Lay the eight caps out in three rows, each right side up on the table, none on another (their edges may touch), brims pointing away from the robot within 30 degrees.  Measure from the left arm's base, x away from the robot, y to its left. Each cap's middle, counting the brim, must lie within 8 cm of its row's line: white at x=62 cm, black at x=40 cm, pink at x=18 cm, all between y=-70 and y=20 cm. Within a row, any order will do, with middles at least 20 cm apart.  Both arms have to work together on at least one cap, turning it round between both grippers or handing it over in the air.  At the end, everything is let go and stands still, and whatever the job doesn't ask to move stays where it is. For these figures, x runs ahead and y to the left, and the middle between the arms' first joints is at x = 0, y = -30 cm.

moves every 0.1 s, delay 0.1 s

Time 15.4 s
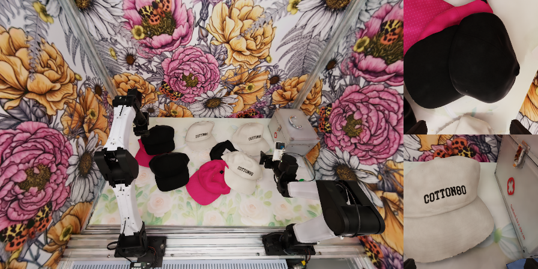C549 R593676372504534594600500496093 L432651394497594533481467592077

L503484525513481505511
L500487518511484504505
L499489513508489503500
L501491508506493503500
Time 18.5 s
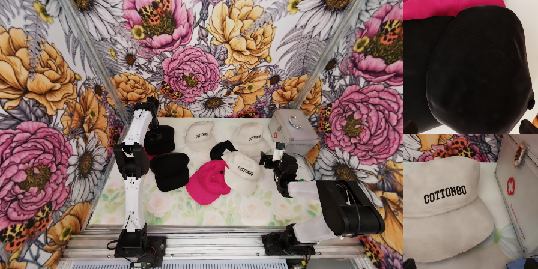C549 R593676372504534594600500496093 L434675400487597522467475591087

L502519499503500498500
L503510498503500498500
L503510497502500498500
L503509496
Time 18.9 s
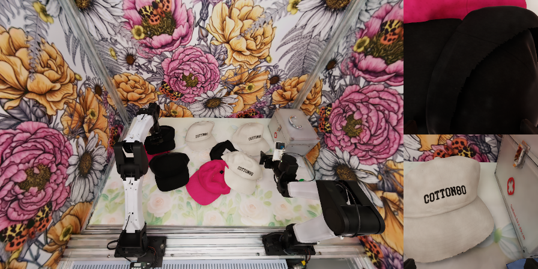C549 R593676372504534594600500496093 L434681401487596525466472590087

L503509495
L503509494
L503509494
L503509493498501497500
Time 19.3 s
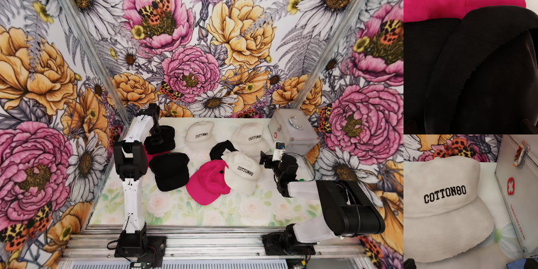C549 R593676372504534594600500496093 L434681401487596527466471589087

L503509493498501497500
L503509492497501498500
L503509493497501497500
L503508494497501498500
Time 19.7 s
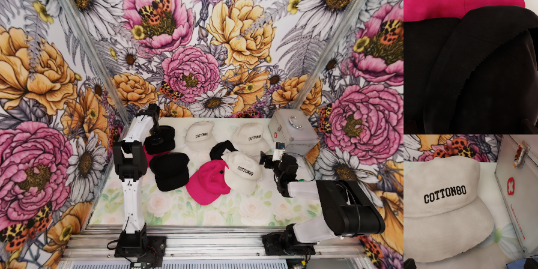C549 R593676372504534594600500496093 L434681401487595528466469589087

L502508494497500498500
L502508494497500498500
L502508494497500498500
L502508494497501498500
